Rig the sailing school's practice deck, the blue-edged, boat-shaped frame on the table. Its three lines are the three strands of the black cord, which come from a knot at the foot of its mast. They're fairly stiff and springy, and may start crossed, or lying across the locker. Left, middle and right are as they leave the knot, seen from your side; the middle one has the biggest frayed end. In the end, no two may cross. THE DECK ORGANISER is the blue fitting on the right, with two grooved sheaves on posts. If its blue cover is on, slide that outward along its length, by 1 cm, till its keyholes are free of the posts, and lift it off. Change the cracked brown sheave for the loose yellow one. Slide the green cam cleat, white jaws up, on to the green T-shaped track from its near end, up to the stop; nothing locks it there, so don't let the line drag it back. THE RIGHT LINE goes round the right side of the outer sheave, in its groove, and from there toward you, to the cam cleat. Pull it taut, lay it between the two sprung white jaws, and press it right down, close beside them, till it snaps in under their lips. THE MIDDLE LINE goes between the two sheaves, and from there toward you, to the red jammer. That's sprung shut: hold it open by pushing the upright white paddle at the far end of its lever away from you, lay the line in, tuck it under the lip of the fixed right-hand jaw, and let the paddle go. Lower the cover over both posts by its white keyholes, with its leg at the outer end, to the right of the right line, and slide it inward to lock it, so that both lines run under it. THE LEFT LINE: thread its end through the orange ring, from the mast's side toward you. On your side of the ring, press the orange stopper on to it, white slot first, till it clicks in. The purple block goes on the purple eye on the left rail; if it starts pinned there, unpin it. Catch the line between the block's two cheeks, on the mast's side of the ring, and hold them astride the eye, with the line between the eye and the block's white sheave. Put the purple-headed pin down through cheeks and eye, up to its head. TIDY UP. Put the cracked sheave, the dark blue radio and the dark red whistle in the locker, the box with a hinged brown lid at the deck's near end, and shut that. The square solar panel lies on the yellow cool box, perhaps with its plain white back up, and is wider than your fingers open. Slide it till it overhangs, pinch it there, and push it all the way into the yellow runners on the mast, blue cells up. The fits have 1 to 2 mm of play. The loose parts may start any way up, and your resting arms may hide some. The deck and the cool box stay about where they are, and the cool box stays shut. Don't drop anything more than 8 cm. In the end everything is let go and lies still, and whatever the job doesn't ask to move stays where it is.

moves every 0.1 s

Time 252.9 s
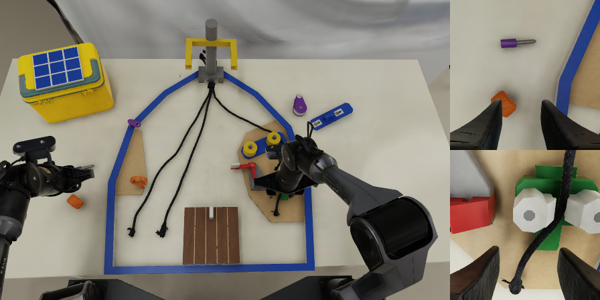C565 R544703315501600491600499502046 L413680313492593536598500521030

R463470508505503496500
R460481506505503496500
R458486504505504496500
R458491501505504497500
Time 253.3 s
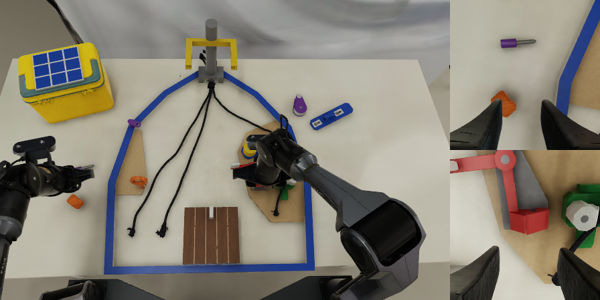C565 R531696318504600499600496498046 L413680313492593536598500521030

R457492500505504497500
R457494497505504498500
R456494495505504498500
R457495493506505499500
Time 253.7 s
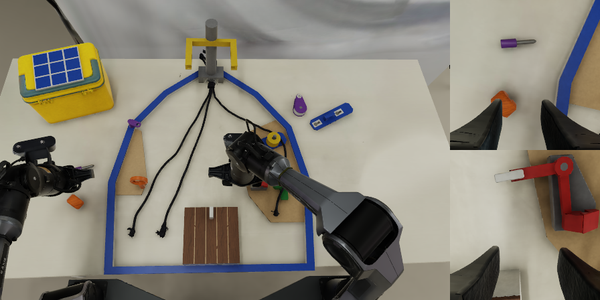C565 R516694319505600507600495494046 L413680313492593536598500521030

R457495491506505499500
R457495489506504500500
R457496487505504500500
R458496484505504501500
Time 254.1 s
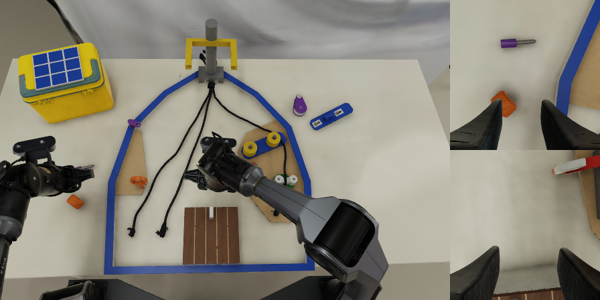C565 R503693317505599514599497489046 L413680313492593536598500521030

R458496482505504501500
R459496480505504502500
R460497478505504502500
R461498477505504503500
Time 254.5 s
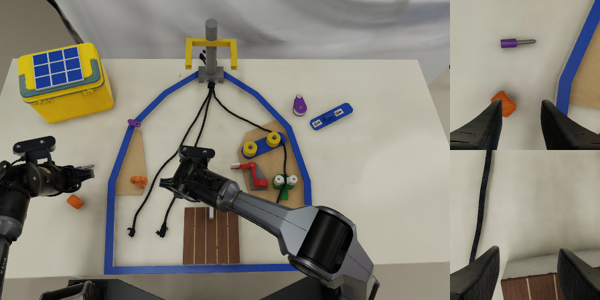C565 R488692311502598521599502484046 L413680313492593536598500521030

R462498476505504503500
R464499474504505503500
R466500473504504503500
R470500474503504503500
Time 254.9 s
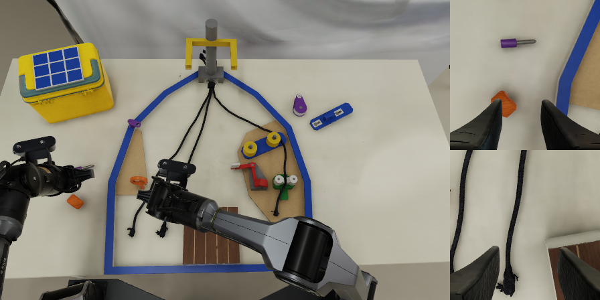C565 R475692303498596527598508480046 L413680313492593536598500521030

R477500478502503502500
R485506483
R491510486501502499500
R493512488
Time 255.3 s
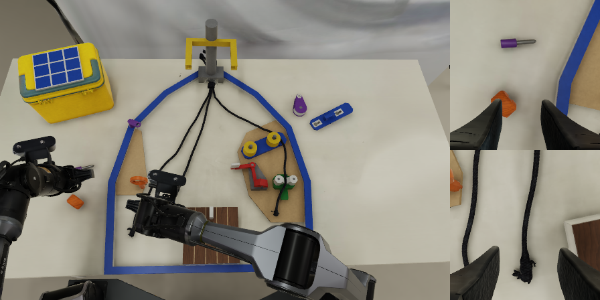C565 R470695299497596528597510477046 L413680313492593536598500521030

R493511490500501498500
R494508491
R494506492
R495505492
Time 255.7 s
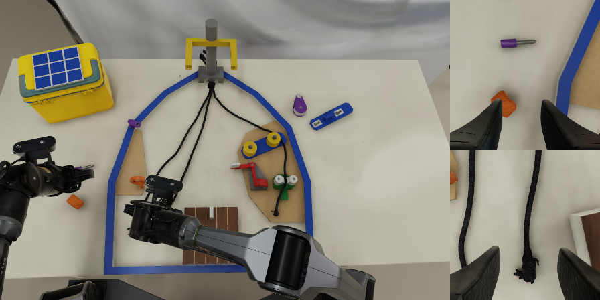C565 R469698297498596528597509476046 L413680313492593536598500521030

R495505491500500499500
R495505491
R496504492
R497501494
